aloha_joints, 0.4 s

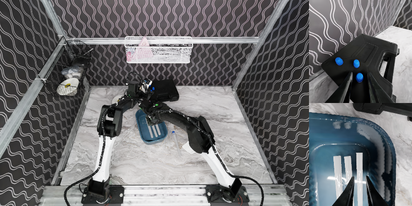R joints 46 141 122 -57 18 27, 409 43 39, 38 -4 -92, 26 -96 15, 25. L joints -13 143 107 9 30 13, 626 75 80, 64 -66 -40, -71 -70 1, 35. Camera -120 54 886, 62 0 -78, -1 -100 0
[-0.224, 2.504, 1.876, 0.155, 0.519, 0.235, 0.37, 0.801, 2.454, 2.136, -1.000, 0.319, 0.473, 0.27]

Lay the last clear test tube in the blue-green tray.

[-0.218, 2.438, 1.801, 0.161, 0.516, 0.224, 0.37, 0.786, 2.299, 2.154, -1.127, 0.359, 0.416, 0.26]
